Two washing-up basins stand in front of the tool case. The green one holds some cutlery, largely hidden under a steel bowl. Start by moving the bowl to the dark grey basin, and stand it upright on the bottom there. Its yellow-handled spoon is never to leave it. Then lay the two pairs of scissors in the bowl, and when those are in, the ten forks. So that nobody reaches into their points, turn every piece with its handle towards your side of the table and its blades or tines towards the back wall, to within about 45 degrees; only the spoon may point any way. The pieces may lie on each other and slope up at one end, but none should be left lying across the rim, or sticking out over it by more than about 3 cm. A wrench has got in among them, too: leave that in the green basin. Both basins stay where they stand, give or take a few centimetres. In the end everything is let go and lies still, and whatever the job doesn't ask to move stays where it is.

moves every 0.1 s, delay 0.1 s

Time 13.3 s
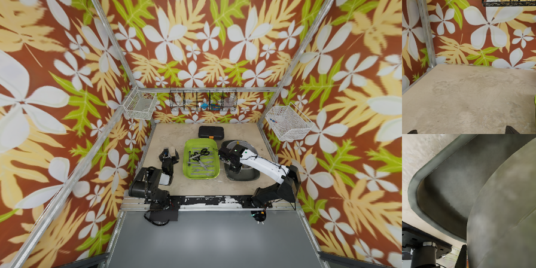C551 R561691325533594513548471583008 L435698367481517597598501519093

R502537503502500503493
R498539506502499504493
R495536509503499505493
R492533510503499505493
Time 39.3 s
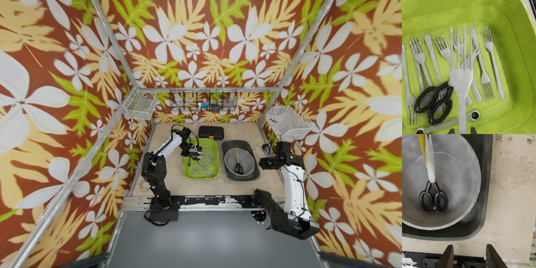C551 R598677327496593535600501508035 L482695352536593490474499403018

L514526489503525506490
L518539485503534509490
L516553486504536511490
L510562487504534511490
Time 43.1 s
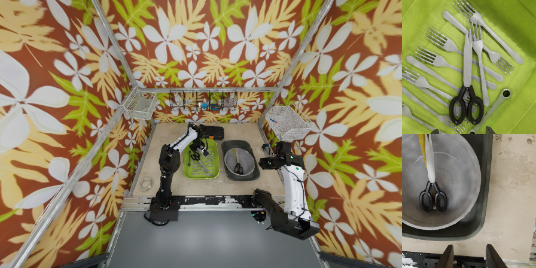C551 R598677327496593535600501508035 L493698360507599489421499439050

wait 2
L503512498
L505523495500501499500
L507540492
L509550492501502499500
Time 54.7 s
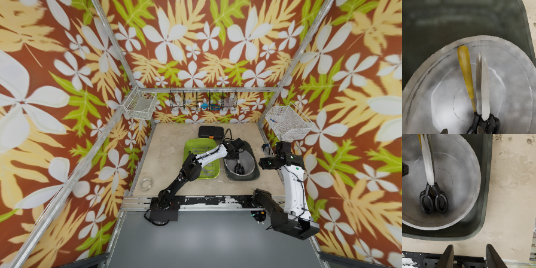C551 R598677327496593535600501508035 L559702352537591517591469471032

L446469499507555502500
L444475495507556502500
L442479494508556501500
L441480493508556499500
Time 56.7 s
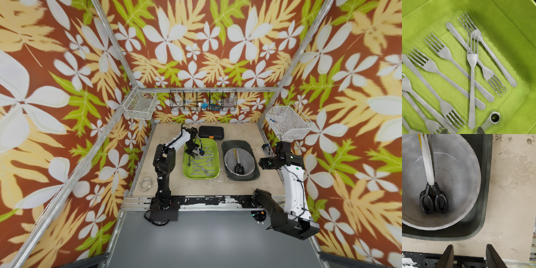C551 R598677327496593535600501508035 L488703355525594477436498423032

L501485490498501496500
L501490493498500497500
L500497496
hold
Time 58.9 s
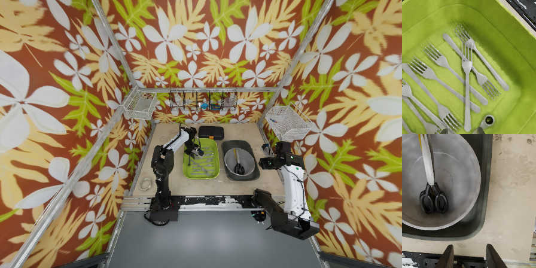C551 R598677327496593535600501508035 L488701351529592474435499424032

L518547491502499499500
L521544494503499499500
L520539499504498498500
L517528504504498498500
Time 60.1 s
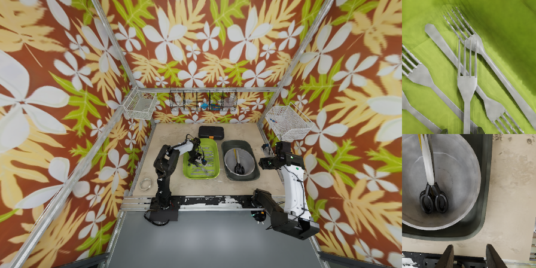C551 R598677327496593535600501508035 L494722346530592476436501423032

L503510499
L503510499
L502510499
L502510500
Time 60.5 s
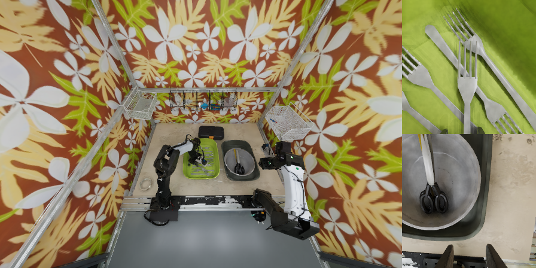C551 R598677327496593535600501508035 L494722345530592476436501423032

L502510500
L501510500
L501510500
L501510500500501502479
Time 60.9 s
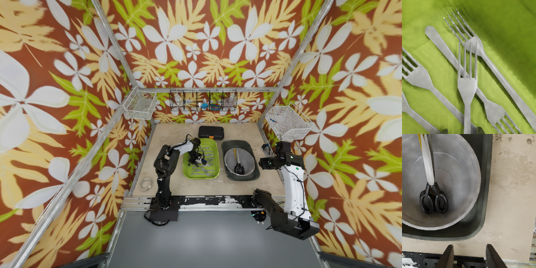C551 R598677327496593535600501508035 L494722345531592476436501423032

L501510500500501502479
L502509501500501501488
L502509503501501501493
L502509502501501501493
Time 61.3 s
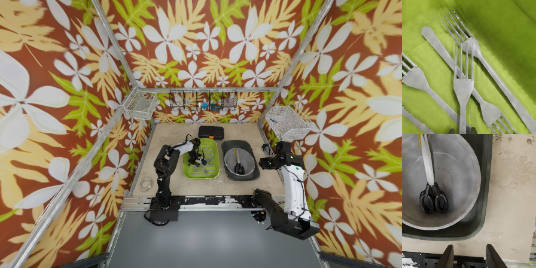C551 R598677327496593535600501508035 L494722344530592474436499423018

L502509502501501501493
L502502503
L502496504
L500478507
L498460511
L494440513
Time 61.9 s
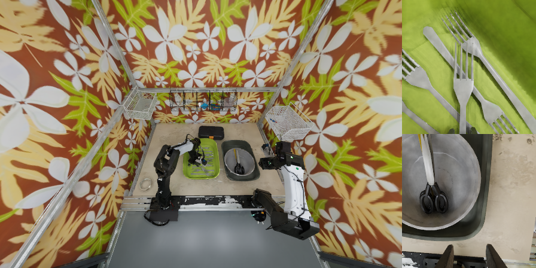C551 R598677327496593535600501508035 L494720345530592475436500423018

L487427510
L483430504
L481437498
L484456491497502502490
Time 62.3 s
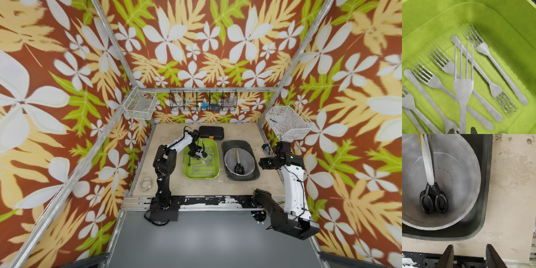C551 R598677327496593535600501508035 L494704352531592478437502423018

L488472488497502502490
L490481490498502501490
L493483493
L494483496
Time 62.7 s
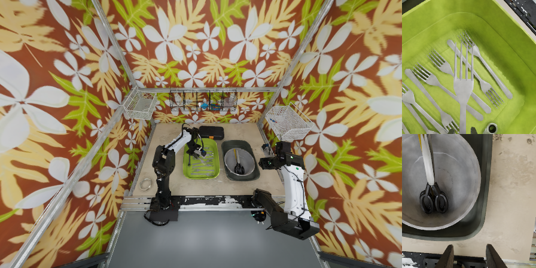C551 R598677327496593535600501508035 L492700351529592474436499423018

L494483497
L495484499
L498487500
L499493500
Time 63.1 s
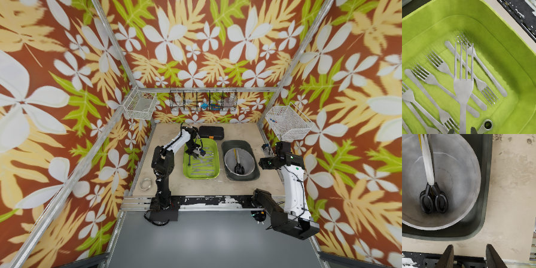C551 R598677327496593535600501508035 L491696350529592475436499424018

hold
L500502500
L501502500
L501502501
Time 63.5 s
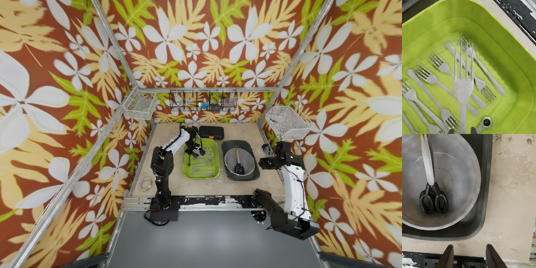C551 R598677327496593535600501508035 L491695350529592475435500424018

L501502501
L501502501
L501502501
L501502501
L501502501
L500502501
L501502501
L501502501
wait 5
L507501501499493502490
L514500502498487502490
L527499505497475504490
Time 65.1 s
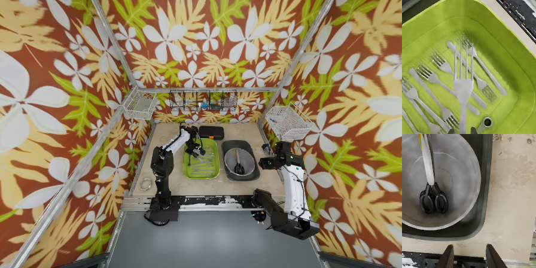C551 R598677327496593535600501508035 L491695350530592476438500422018

L539497506496467504490
L548495509495458504490
L551495510494453504490
L551496511493449504490
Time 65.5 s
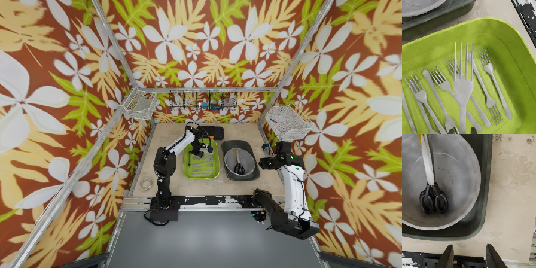C551 R598677327496593535600501508035 L502694351531593481462494408018

L551497510493448503490
L551497509493447502490
L551497508493446501490
L552497508493446500490
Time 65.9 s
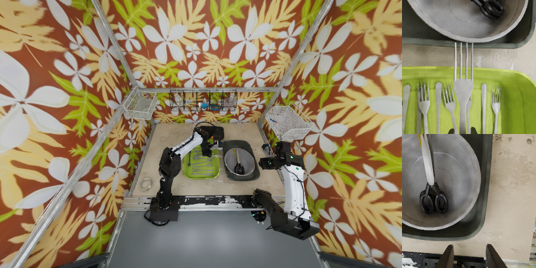C551 R598677327496593535600501508035 L518694351533594489508486401018

L552497507493446499490
L551498506494446497490
L550499505494446496490
L550499504495446495490
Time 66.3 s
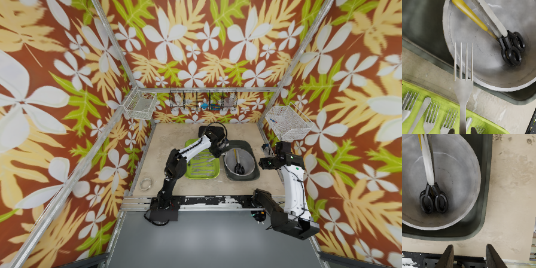C551 R598677327496593535600501508035 L533694350533594498553480418018

L550498505496446494490
L549499503497445493490
L547500501497445493490
L543502501498447492490
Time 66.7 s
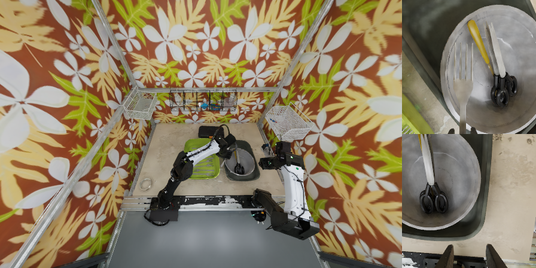C551 R598677327496593535600501508035 L548696347533594509585475453018

L541504501499448492490
L531513502500455493490
L524520504501462494490
L512528506502474496490
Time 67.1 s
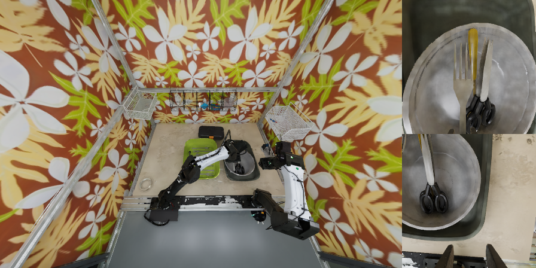C551 R598677327496593535600501508035 L560699344531593520595470494018

L508530510503482496490
L505527510504489497490
L505518509504494497490
L506508509505496497490
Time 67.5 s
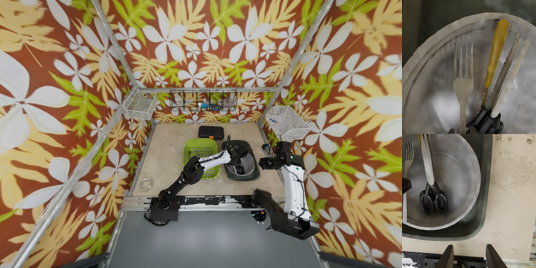C551 R598677327496593535600501508035 L561708343528593524595469510018

L503505508505497498490
L501503507504497499514
L500502507504497500510
L500500507504498500507
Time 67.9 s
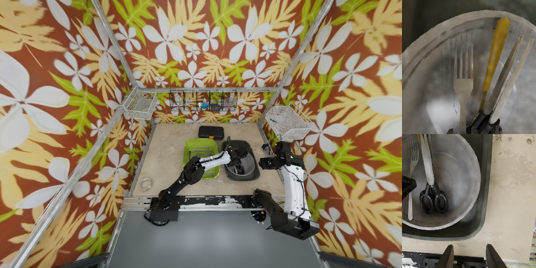C551 R598677327496593535600501508035 L562710344529592525594467511024

L500500506504498500500
L501500505503498500500
L500501503
hold
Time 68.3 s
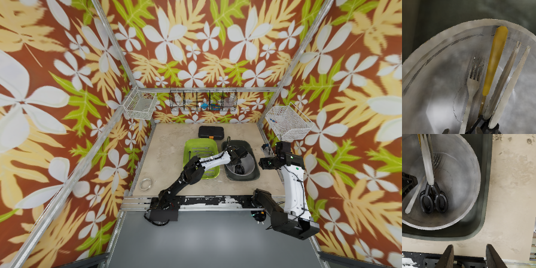C551 R598677327496593535600501508035 L562710346529592528594467512028

hold
hold
L500501498
L500501498
L500501498
L500501498
L500501498
L500501498
L500501499
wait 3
L499492499
L500483499
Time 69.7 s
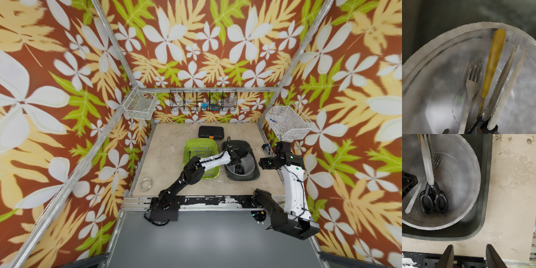C551 R598677327496593535600501508035 L562710346529591529594467512028

L495469503500504501500
L491457508501508500500
L473459515501519503500
L457463522502528506500
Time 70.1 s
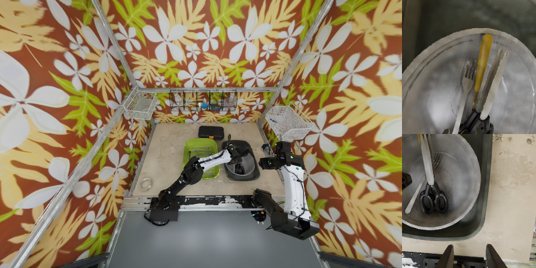C551 R598677327496593535600501508035 L561704346528592528595468508028

L440465530504537507500
L433464532506544506500
L432469527508550505500
L435474522509554504500
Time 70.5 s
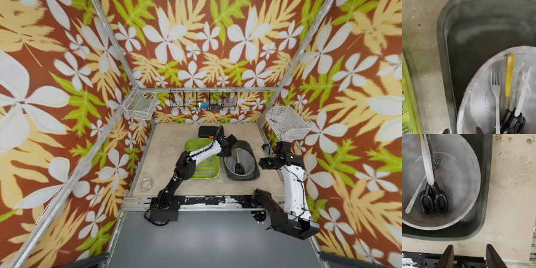C551 R598677327496593535600501508035 L542699357526595520595478480028

L436481516510556503500
L437484513511556502500
L437486509513557500500
L439487508514557499500
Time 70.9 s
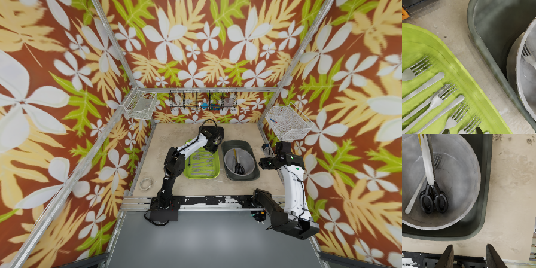C551 R598677327496593535600501508035 L519698364526596511577486438028

L443488505515556496500
L447490504515555495500
L459491500513548494500
L470490500512541493500
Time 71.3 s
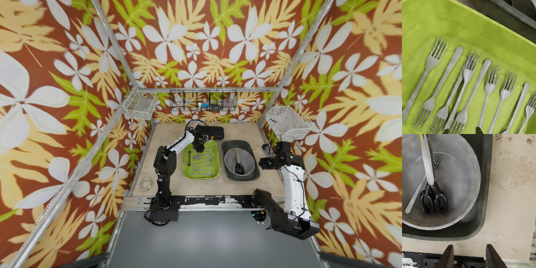C551 R598677327496593535600501508035 L497700367529596504541492409028

L487487497509529492500
L498484496507519493500
L505482496506511493500
L505482497505507493500
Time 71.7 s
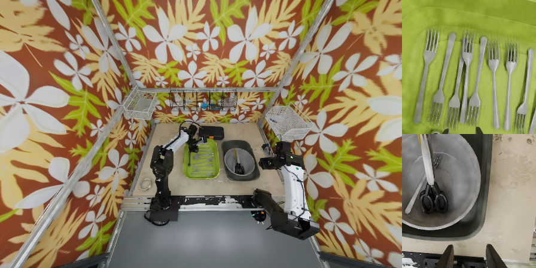C551 R598677327496593535600501508035 L491702368531595502517496401028

L505483497504504494500
L505483498503503494500
L504486499502502495500
L503491500501501496500
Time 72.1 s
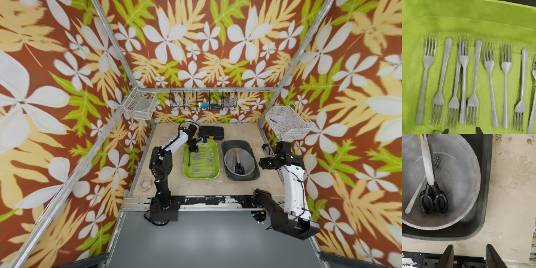C551 R598677327496593535600501508035 L491699367534594503512498401028

L502496500
hold
hold
hold
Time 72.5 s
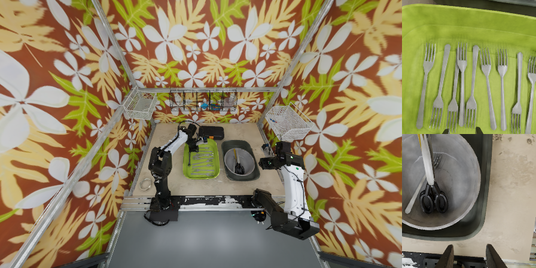C551 R598677327496593535600501508035 L492697366537593502511498401028

hold
L501501489
L503502478
L506505459500501501500
L511506448
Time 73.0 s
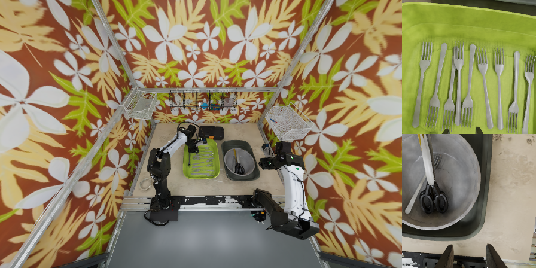C551 R598677327496593535600501508035 L492698362537593502511498401028

L512507451
L509507461
L505506483502497501500
L501506496502496502500
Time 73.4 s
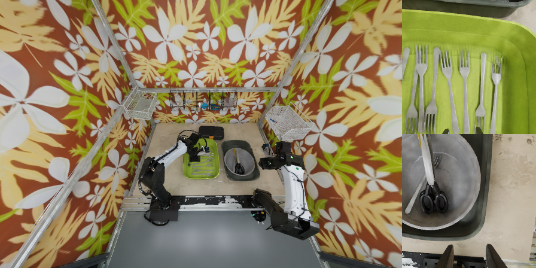C551 R598677327496593535600501508035 L496698345538592500506498400028

L500506504502496502500
L498507503501497502500
L498507502500498502500
L498506501500498503500
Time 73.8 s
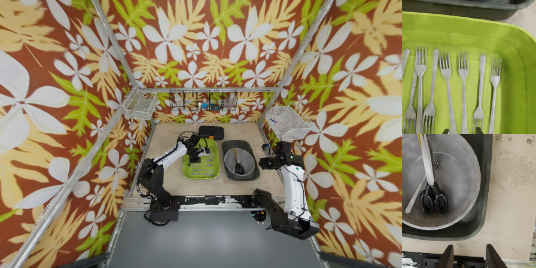C551 R598677327496593535600501508034 L496698345539592502508499400028

L498505501
L499505500
L500504500
L500503500
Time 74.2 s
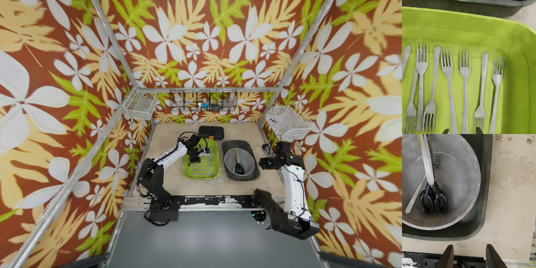C551 R598677327496593535600501508034 L496699345537593503510500400028

L500502500
L500502500
L500502500
L500502500
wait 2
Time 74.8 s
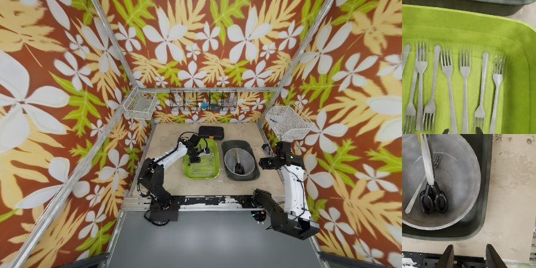C551 R598677327496593535600501508034 L496699345536593503510499400028

hold
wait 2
L506511500
L513522500
L520540500
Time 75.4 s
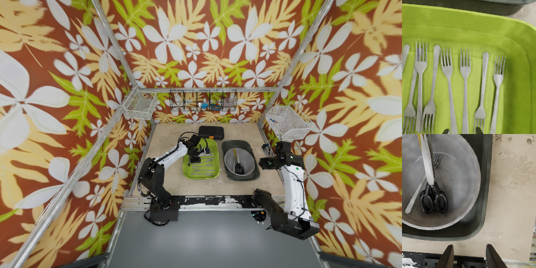C551 R598677327496593535600501508034 L496701345536593503509499400028

L525550502
L524546506502498499500
L522538510504497497500
L517522512505497496500
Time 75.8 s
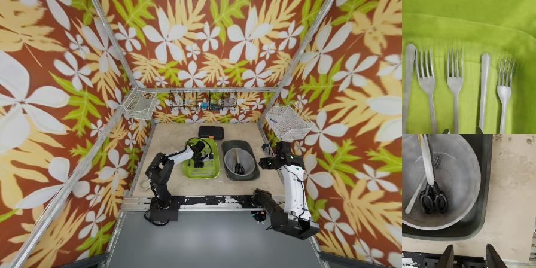C551 R598677327496593535600501508034 L502717342534594498508495400028

L514514511505498497500
L510510508504498498500
L507511505503499499500
L503510502
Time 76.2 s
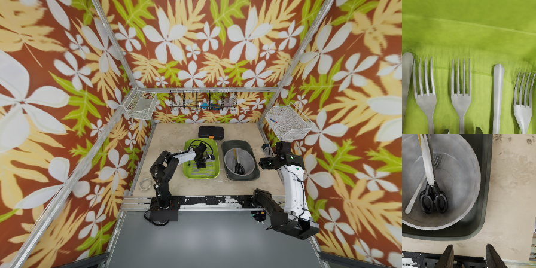C551 R598677327496593535600501508034 L506722345536593502509498400028

L501509501
L500507501
L500507501
L500507501
L500507501
L501507500
L500507501
L500507501
L500507501
L500507501
L500507500
L500507501501499500472
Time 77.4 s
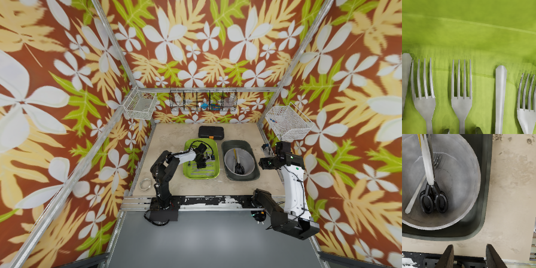C551 R598677327496593535600501508034 L506723345536593502509499400028

L501507501501499500472
L500507498499499500481
L500507498499499500482
L500507498499499500482
L500507498
L500507498
L500507498
L500507498
L500507498
L500507498
L500507498
L500507498
